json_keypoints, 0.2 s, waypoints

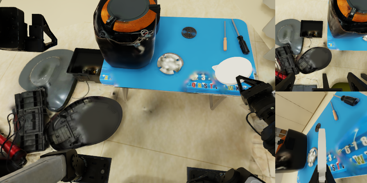R 315 -274 105, 89 30 -34, -12 -57 -81, 11. L 270 275 309, 47 0 -88, 1 -100 0, 95. Camera 62 3 560, 38 10 -92, 10 -99 -6
{"right": {"points": [208.5, -310.0, 145.7, 317.1, -265.1, 117.2, 313.4, -282.4, 92.2]}, "left": {"points": [213.6, 274.7, 415.1, 270.2, 217.6, 309.2, 269.3, 332.1, 308.9]}}

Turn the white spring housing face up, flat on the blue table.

{"right": {"points": [219.3, -292.8, 162.3, 327.0, -256.5, 122.5, 327.8, -274.3, 113.5]}}
